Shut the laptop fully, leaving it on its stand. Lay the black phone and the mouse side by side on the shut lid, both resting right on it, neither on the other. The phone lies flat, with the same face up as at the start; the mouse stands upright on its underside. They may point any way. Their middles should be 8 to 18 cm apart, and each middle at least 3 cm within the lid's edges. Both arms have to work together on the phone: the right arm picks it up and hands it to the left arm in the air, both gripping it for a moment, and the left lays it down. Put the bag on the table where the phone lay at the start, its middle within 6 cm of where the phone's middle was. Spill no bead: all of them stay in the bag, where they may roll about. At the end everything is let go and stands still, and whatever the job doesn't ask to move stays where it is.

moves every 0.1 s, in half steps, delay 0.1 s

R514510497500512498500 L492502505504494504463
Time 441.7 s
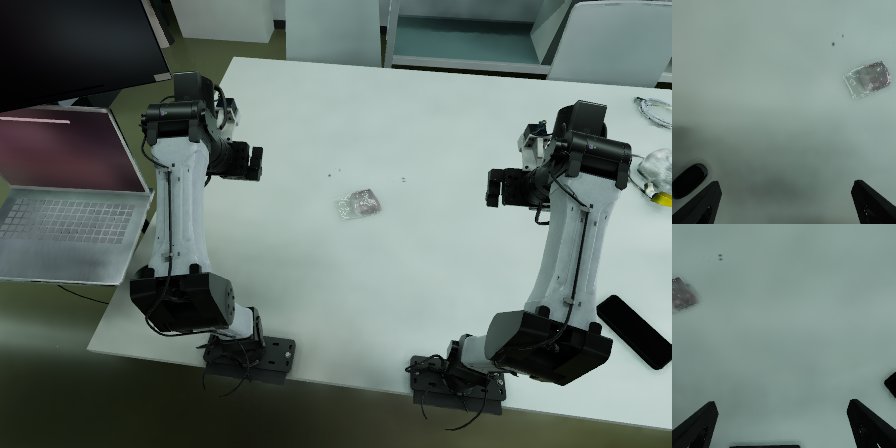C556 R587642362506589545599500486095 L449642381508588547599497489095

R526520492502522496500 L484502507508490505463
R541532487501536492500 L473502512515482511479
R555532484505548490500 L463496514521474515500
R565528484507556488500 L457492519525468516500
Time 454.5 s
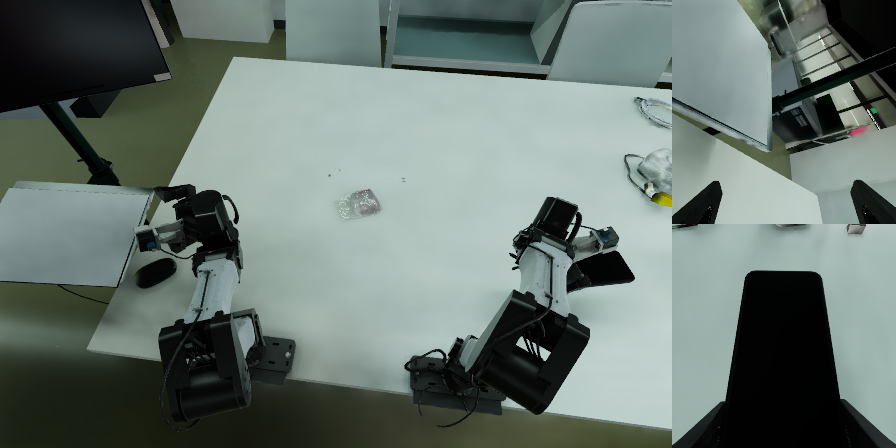C556 R628681343574566510516497401078 L404662373414512550513411544094

R433500544504438500490 L551522521465540514500
R431500545504436500490 L551526521465542514500
R431498545504436500490 L551530521463542516500
R429496545506434500490 L551532519465542516500
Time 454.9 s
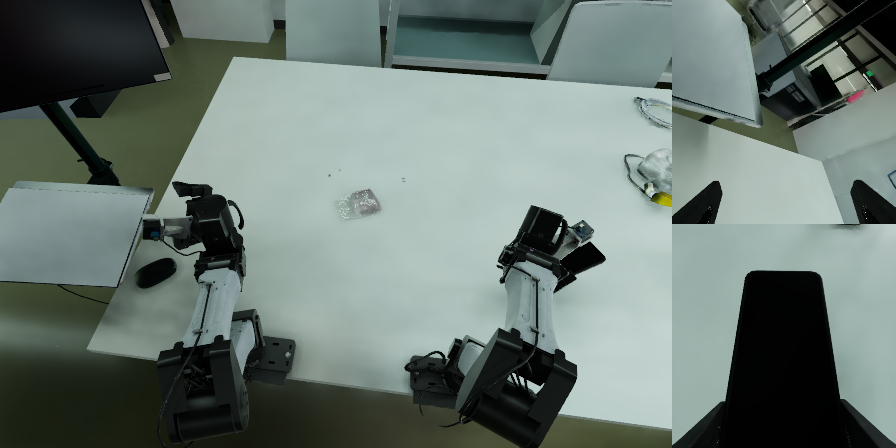C556 R618681347568567530542497409078 L411661376424513564529419550094

R427496545506434500490 L553532517465542516500
R425498545506434500490 L553532515467544518500
R421498545506434500490 L553530515467544518500
R419498543506432502490 L553532513469544518500
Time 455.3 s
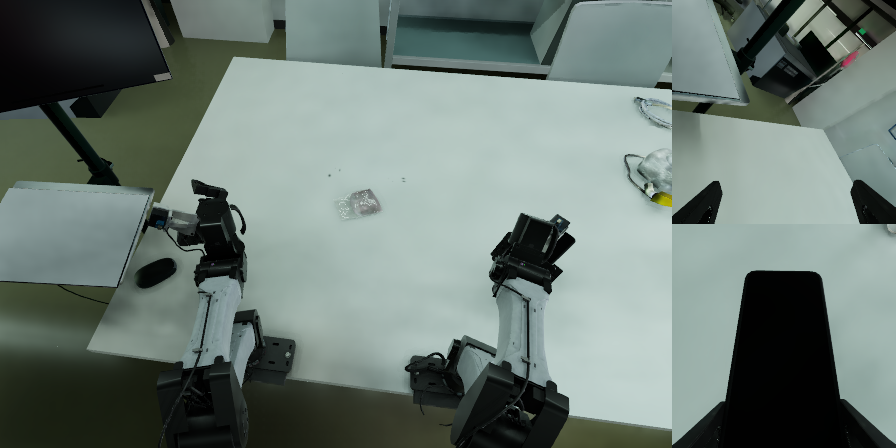C556 R608682351557567548566498425078 L418662379437515576546428552094

R417498542506432502490 L553530513469546518500
R416498540504432502490 L553528511471546518500
R412498538504430502490 L553524509473546518500
R410498536504430502490 L551516507477546520500
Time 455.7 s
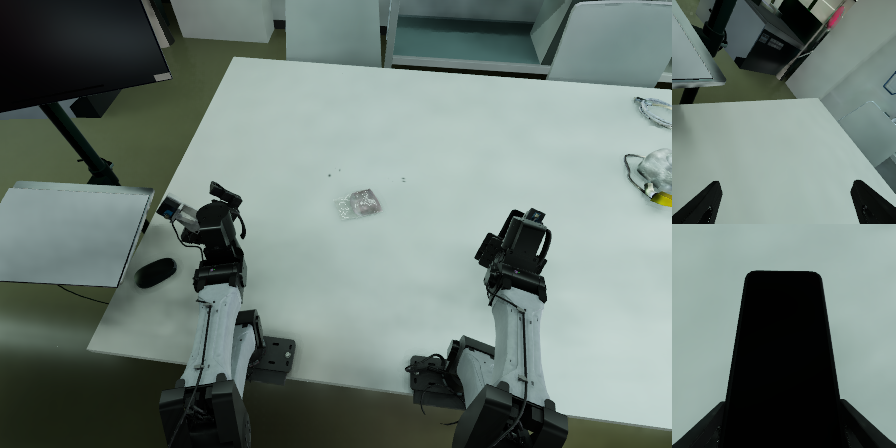C556 R599682355543567560582499443078 L425664380451520585561438549094

R408498532506430502490 L548510505479546519500
R404496530508430501490 L548504505483546519500
R404496528508430501490 L550498503485548519500
R402494526508430503490 L550498501487548519500
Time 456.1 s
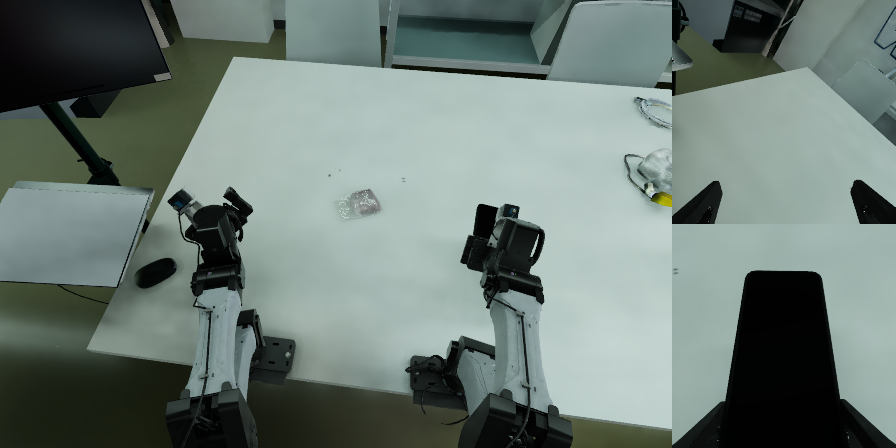C556 R587682359521569569596499472078 L432667380471527592577450540094

R401494524508430503490 L548498499487548519500
R401494522508428505490 L550498497489550519500
R399492521508428505490 L550498495489550521500
R399486519510428505490 L550498493491552521500
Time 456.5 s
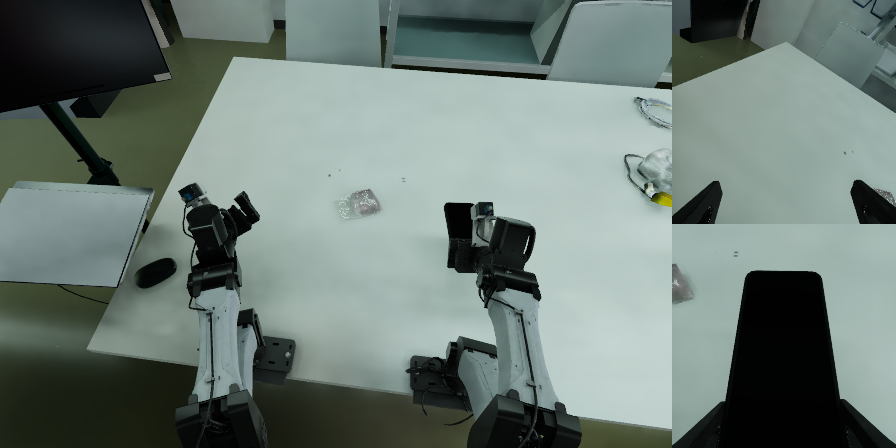C556 R577683361503569572600499496078 L438668380486532594587459527094

R395480517512428505490 L550498493491552519500
R397474519514428507490 L550498491491552519500
R399468519514428507490 L549500489491552519500
R401464518515428509490 L549502485493552518500
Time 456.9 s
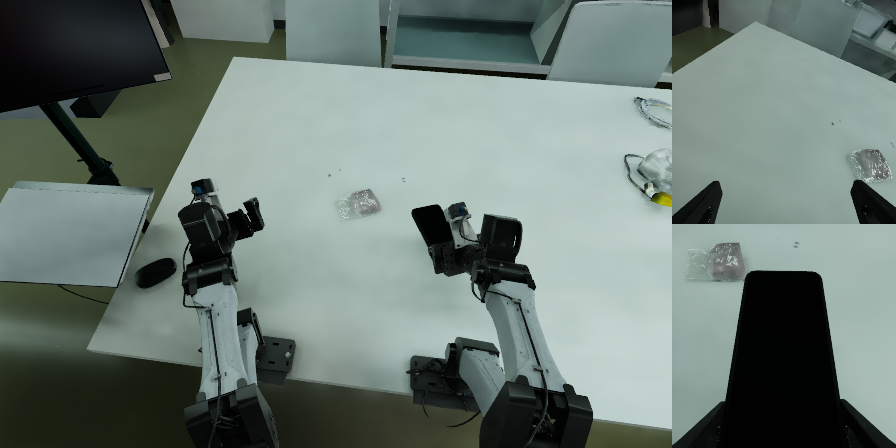C556 R563686362479572567596501529078 L444668379507538592595470506094

R399464517515428509490 L547504483495552518500
R399466513515426511490 L547504481495552516500
R398468511515426511490 L545502479495552516500
R400468507513428513490 L545500477497554516500
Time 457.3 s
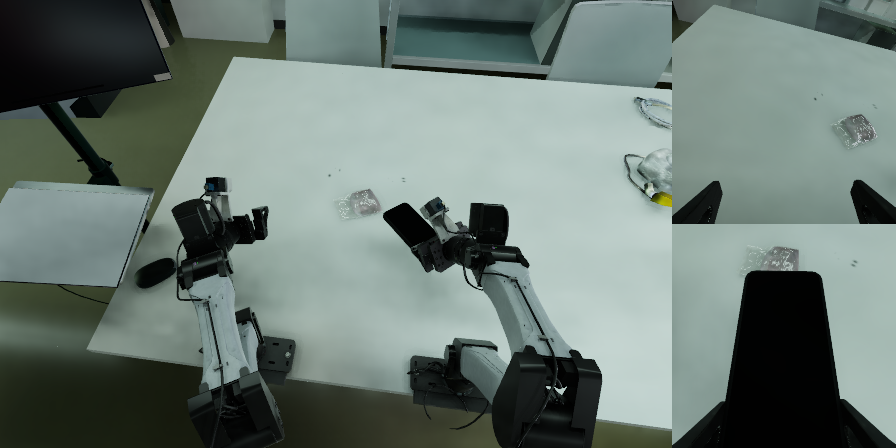C556 R553685364463572559585501552078 L449670377522543588597477487094

R400468505513428515490 L544502475497554516500
R400468503511428515490 L542504473499554514500
R402470500511428517490 L542504469499554514500
R402470498509428517490 L540502467499552512500
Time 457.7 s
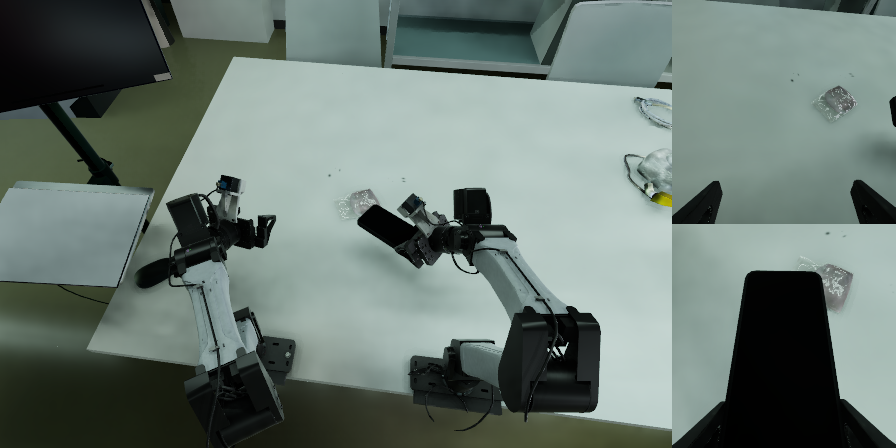C556 R541685367446572543564501577078 L455671375540549577591486462094

R403470494507428520490 L542502465501554512500
R403470490505428520490 L540502463501552512500
R405470486503430520490 L540504461501552510500
R409472482501430522490 L539502459501552510500
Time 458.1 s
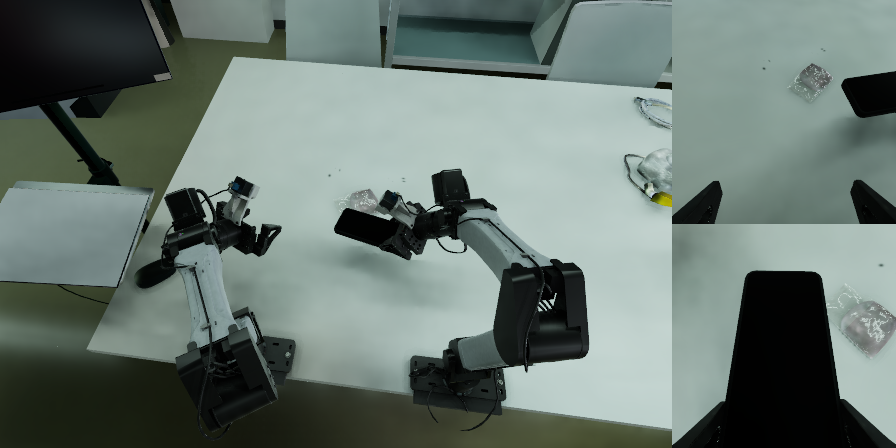C556 R529685370436572526538500593078 L459672371553555565580492441094

R410474480499430522490 L539502457501552508500
R412474478495432522490 L539502455500552506500
R416474473493434522490 L539502455500552506500
R436474468494450524490 L534498464500540502500
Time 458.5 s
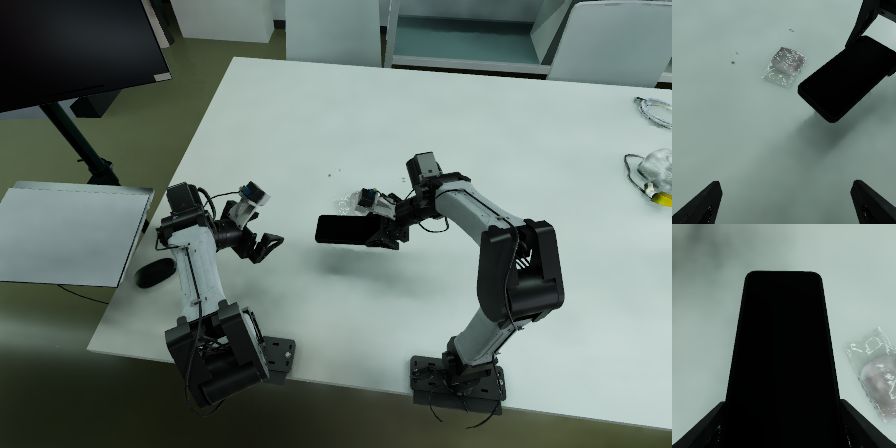C556 R518685373432573506508499600078 L463674367562560550565497424094

R444474466490456525490 L530496466502534500500
R449474463487460523490 L526494468500530498500
R446472471487460523490 L524496470498528498500
R450474469487466523490 L522496474498524498500
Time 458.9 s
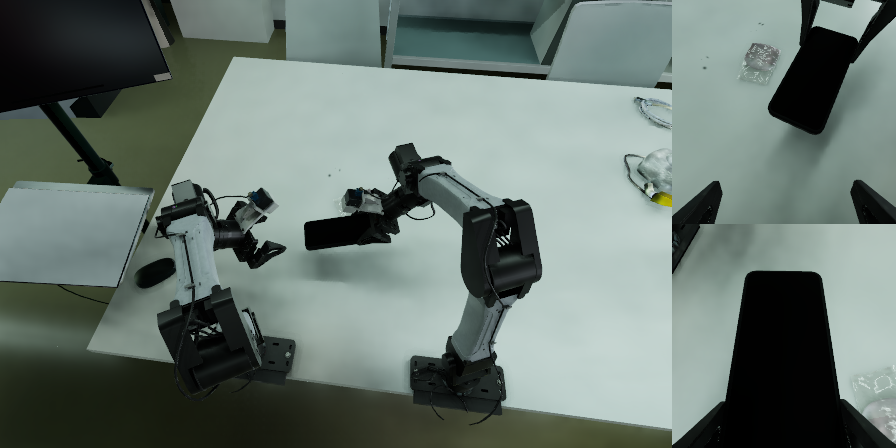C556 R512685374432573493488498599078 L465674364567563540551500414094

R460474465483472523490 L520496475498520498500
R464472464483476523490 L517496477496516496500
R464472466481476523490 L515496479494514496500
R462472466481478523490 L513498481494514498500
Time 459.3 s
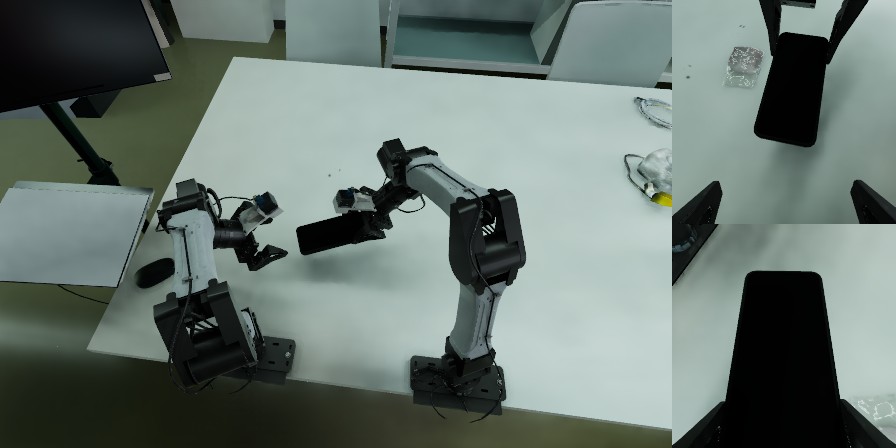C556 R508685374434574486477498597078 L467674362570563534542502409094

R462474466481478523490 L515498481494514498500
R470474464481484523490 L511498483494510498500
R476472466479488523490 L509498485494504496500
R480472465479494521490 L505498486492502497500
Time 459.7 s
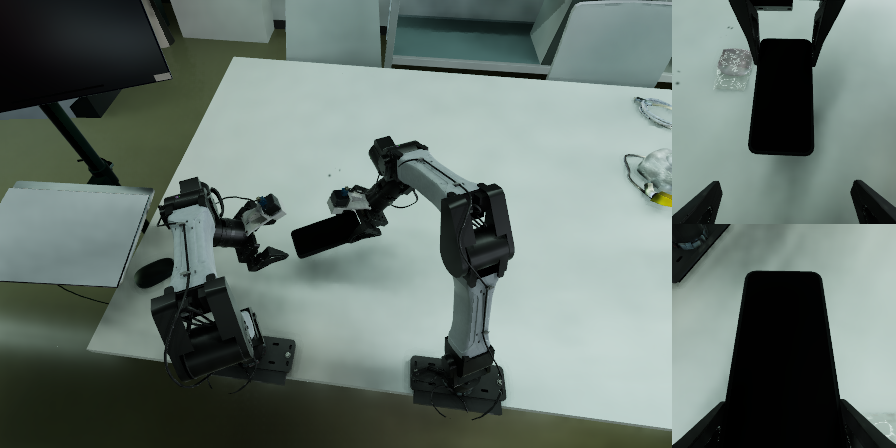C556 R505685374436574480467497594078 L469674361571564529536503407094

R480472469479496521490 L505498488492500495500
R480472469481496523490 L505498488492500495500
R480472469481496523490 L505496490494500494500
R480474473481498521490 L505496492494500494500
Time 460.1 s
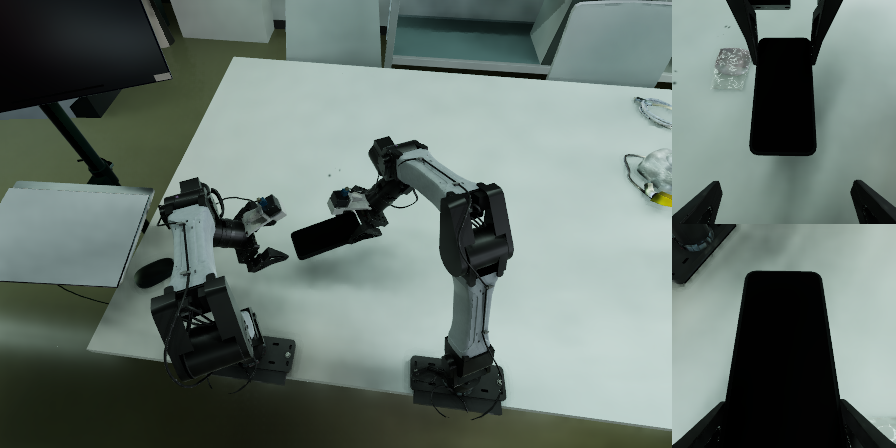C556 R505685373435573478466499594078 L469675360571565528535502406094

R483476479485498519490 L504496494
R485480485489500517490 L504498498
R488482493493500514490 L504498500
R490486497497500510490 L502496502
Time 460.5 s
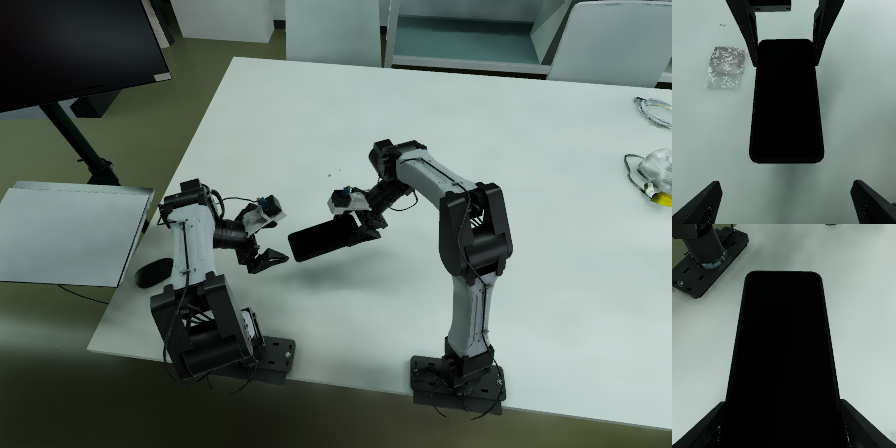C556 R503683371432568473465502594078 L469675359572565526535499406094

R494492498498500506490 L502496502
R498496500
hold
hold
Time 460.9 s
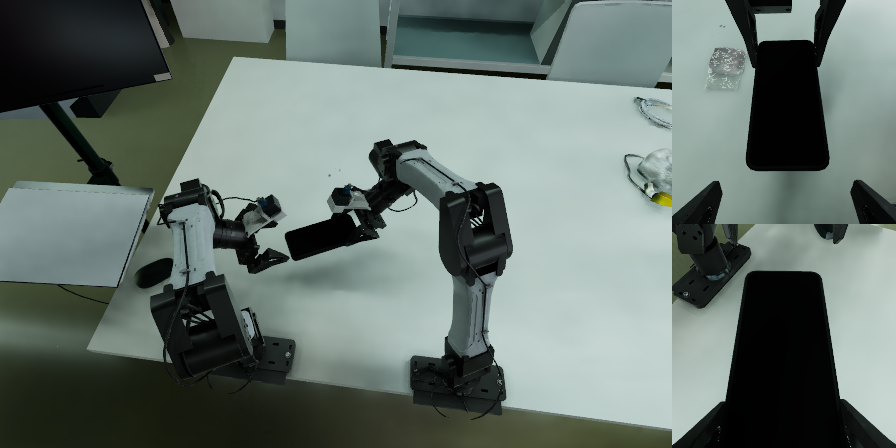C556 R502682370429565472465502594078 L470674359572564526535499406094

hold
L516512507
L533524512
L543534513
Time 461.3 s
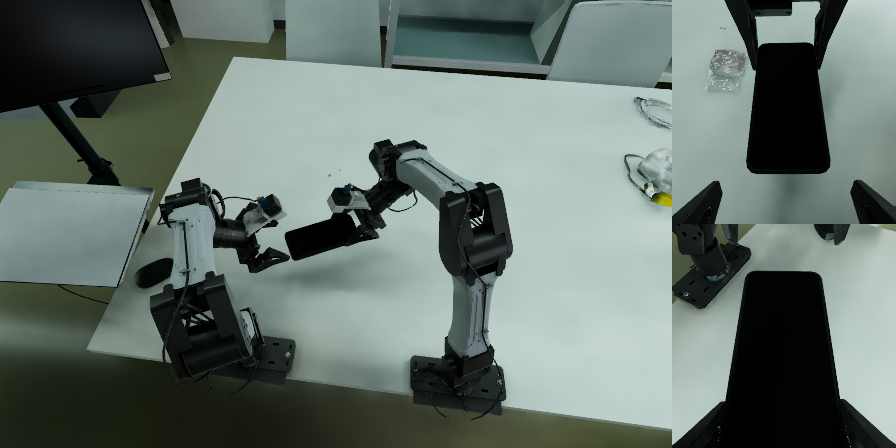C556 R502681370429565472465502594078 L471675360573564525534499406094

L537536516
L526530522500492502500
L518526523500490504500
L513526521500492504500
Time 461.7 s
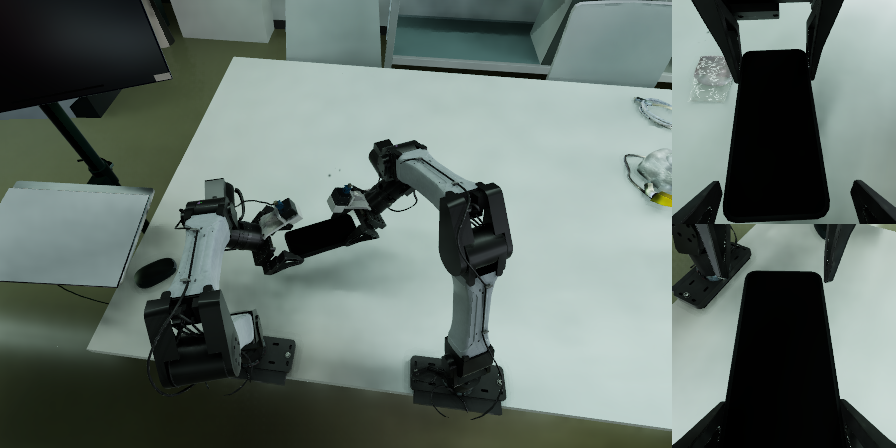C556 R502681370429565472465502594078 L478678360574563523531498405094

L509526517500492506500
L503522514500492506500
L503522514502492506500
L503524512503492508500
